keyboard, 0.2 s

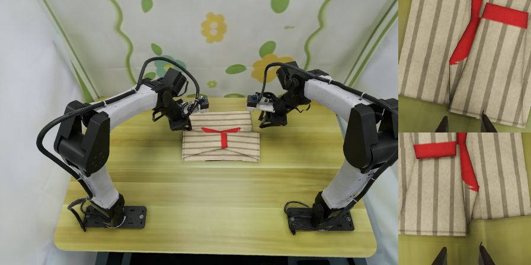R 209 746 479, -44 90 3, 10 2 99, 27. L -58 750 475, 40 91 9, 23 -1 -97, 27. Camera 837, -2 86 51, 100 2 0

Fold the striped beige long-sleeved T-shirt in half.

R> a6 f3 w2 q3 x1 L> a2 f5 w2 e5 x1
